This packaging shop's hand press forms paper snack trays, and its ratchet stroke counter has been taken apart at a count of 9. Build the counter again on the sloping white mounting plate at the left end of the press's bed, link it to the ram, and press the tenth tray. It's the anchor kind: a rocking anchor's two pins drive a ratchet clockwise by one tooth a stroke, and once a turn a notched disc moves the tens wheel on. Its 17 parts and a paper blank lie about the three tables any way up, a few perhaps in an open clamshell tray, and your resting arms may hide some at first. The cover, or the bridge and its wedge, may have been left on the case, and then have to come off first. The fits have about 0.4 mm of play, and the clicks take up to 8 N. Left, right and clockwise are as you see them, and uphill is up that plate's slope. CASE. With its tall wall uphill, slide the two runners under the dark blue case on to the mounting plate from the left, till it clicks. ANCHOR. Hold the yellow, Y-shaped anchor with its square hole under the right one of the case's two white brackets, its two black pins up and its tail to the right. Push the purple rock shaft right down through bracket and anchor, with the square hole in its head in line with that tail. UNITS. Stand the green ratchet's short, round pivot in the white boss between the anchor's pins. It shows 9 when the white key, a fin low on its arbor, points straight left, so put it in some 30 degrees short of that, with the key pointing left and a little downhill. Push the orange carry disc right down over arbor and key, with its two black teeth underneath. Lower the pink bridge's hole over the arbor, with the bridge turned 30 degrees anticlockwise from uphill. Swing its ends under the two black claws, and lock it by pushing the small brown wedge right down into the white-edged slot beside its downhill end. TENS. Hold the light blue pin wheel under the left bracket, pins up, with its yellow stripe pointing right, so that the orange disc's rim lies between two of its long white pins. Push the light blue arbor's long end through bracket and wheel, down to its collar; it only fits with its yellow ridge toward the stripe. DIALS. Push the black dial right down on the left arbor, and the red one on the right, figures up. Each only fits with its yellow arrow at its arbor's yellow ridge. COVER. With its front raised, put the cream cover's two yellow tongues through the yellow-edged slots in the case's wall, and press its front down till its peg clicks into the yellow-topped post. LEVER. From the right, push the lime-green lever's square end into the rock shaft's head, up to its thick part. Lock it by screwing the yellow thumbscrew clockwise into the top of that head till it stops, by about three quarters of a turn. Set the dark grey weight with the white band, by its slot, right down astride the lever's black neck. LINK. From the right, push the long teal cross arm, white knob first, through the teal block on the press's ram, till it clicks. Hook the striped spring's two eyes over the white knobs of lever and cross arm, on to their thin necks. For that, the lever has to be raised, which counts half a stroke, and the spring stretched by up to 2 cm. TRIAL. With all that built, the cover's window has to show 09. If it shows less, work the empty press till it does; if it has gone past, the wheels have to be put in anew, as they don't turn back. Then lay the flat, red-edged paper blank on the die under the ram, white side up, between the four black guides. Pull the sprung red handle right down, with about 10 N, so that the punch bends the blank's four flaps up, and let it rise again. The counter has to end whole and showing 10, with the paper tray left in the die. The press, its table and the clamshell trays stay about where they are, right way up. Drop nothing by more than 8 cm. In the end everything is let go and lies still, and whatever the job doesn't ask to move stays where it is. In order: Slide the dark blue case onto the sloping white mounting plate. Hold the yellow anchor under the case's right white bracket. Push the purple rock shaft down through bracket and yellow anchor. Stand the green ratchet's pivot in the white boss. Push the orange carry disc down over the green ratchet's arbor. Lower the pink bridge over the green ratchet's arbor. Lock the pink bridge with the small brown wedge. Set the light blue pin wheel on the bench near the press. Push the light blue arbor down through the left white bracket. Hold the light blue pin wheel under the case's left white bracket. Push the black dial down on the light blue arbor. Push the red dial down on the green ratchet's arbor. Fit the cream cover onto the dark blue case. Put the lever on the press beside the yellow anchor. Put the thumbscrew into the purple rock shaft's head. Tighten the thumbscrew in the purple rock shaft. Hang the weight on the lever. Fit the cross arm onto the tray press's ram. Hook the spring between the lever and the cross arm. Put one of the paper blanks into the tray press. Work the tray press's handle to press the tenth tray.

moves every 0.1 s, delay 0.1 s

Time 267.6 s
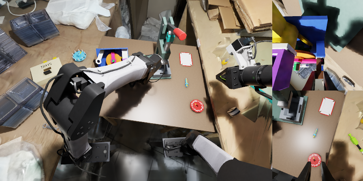C566 R583596307488586550597499524019 L479624330437557553504571429015

L496501502501499502490
L495501502
L495504501500499501490
L496506500499498500490
L496507500
L497506501
L499506502500499500490
L499506502
L499506502
L499506502
L499506502
L499506502
L499506502
L499506502
L499506502
L498504498
L496503495498498501490
L496503495
L497500493
L497497491
L498495490
L499493490499500500490
L500493492
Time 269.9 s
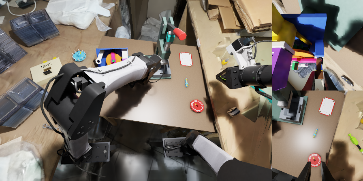C566 R583596307488586550597499524019 L478624330436557552505571429015

L500494494
L500494494
L500494494
L500494494
L500494494
L500494494
L501494495
L501495496
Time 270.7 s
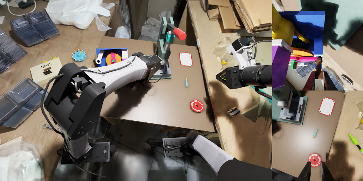C566 R583596307488586550597499524019 L478624329435557551505570429015

L501495497
L501495499
L500495500
L500495500
L500497500
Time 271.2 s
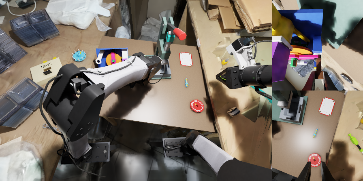C566 R583596307488586550597499524019 L478623328436557551505570429015

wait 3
L501502501
L501502501
L502503502
L503504502
L503505503
L503506504
L503506505
L502507505
L503507505
L503507505
L503507505
L503507505
L502507505
L503507505
L503506505
L502503505
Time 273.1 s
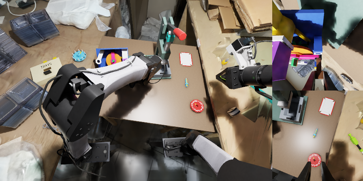C566 R583596307488586550597499524019 L478624328436557551505570429015

L502500504
L501499502
hold
hold
hold
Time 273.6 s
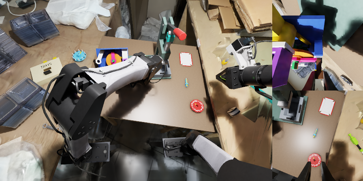C566 R583596307488586550597499524019 L479624329436557552505570429015

L498500500499500501490
L497500500
L496500500499499501490
L495500500
L495501501
L496502502
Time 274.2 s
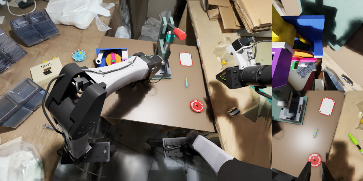C566 R583596307488586550597499524019 L479624329436557552505570429015

L496503502499498501490
L497504503
L498504503
L498503503
L498503503
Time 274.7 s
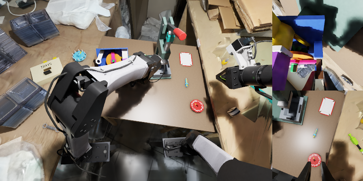C566 R583596307488586550597499524019 L479625330435557551505570428015

L499503503
L499502503
L499502503
L499502502
L499501502
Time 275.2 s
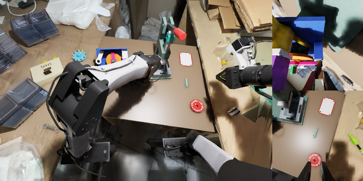C566 R583596307488586550597499524019 L478625331435557550505569428015

L499501502
L499501502
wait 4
L501501503501500500490
L503501505502501500490
L503501506502502499490
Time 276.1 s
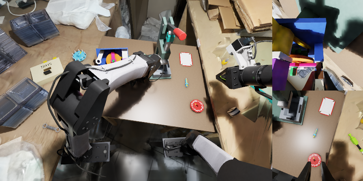C566 R583596307488586550597499524019 L478626331435557550506570428015

L503502507502503499490
L503503507503503499490
L500504505503502499490
L498505503503501499490
L499505503503500498490
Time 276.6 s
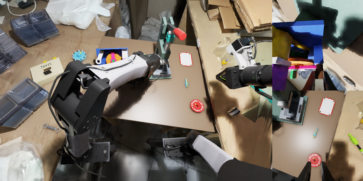C566 R583596307488586550597499524019 L478626332435557550502568427015

L499505503503500497490
L499505503503500497490
L499505503503499497490
L499505503504499496490
L499505503504499496490
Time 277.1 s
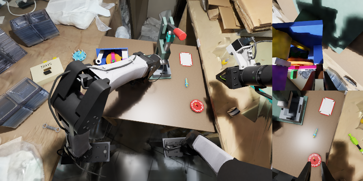C566 R583596307488586550597499524019 L478627332435556551501568426015

L499505503504499496490
L499505503504499496490
L497503499501499499490
L496500495499499501490
L499499496
L503497498500500500490
L503497498
L503498498
L502498498
L502498498
L501498499
L501498498
L501498499501500499514
L501498499500500499512
L501498499500500500510
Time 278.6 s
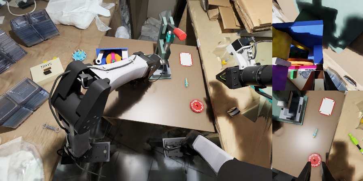C566 R583596307488586550597499524019 L478626332435556551502568426021

L500499498
L499500497
L499500497
L498500493498499501500
L497499489497499502500
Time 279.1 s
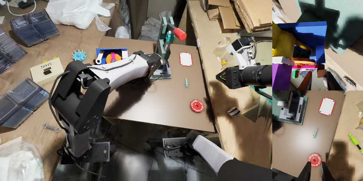C566 R583596307488586550597499524019 L479626333435557551503568427027

L500495485496498502500
L504490482496498502500
L508479479498498501500
L510472477499498500500
L509461474501499498500
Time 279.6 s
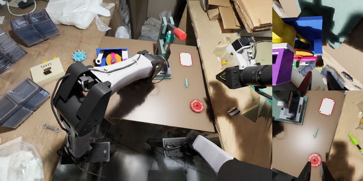C566 R583596307488586550597499524019 L482622328434557549503568426027

L506450472503499495500
L500442472505498490500
L494435473507497486500
L488446481505494483500
L484462487501492482500
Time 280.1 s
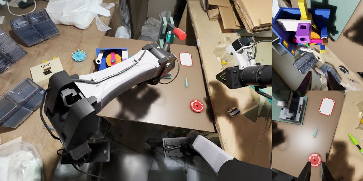C566 R583596307488586550597499524019 L486606321440560552511571431027

L482485500497489481500
L479500511494487480500
L475505518494485479517
L477506521495485478517
L481506524496486477509
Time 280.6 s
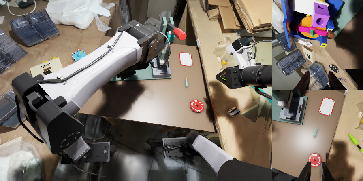C566 R583596307488586550597499524019 L477602322446574540538563433039

L483507526497487477500
L482509529498488477500
L482512530498488477500
L481512532499489477500
L480510534501490476500
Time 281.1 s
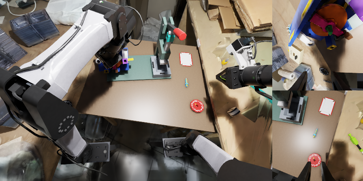C566 R583596307488586550597499524019 L465604330459588524567547443043

L478506534504490476500
L476504535505490476500
L487503528505495482500
L487501529507496483500
L483500529508496482500
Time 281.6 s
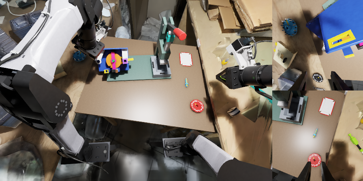C566 R583596307488586550597499524019 L451605338476595519586530459043

L486499528508497484500
L476496530509495485500
L474496530510495485500
L482496528510498487500
L477495527511497487500
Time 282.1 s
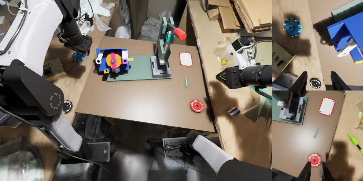C566 R583596307488586550597499524019 L441605343489597521594517471043

L473493528512497487500
L480493526511499489500
L475492526513498490500
L473491525513498490500
L469491527514497490500
